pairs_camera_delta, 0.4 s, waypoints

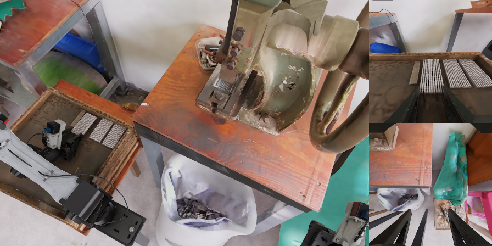R 323 247 591, 29 -12 95, 89 40 -22, 70. L -390 39 936, 43 -58 69, 89 39 -23, 45. Camera 726, 0 -49 -87

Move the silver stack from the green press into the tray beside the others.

R: position x=+0 y=+0 z=+0 rotation rx=+0.6 ry=+0.5 rz=+0.0 | L: position x=+5 y=-5 z=+11 rotation rx=+0.2 ry=+1.2 rz=+1.6 grip=-11
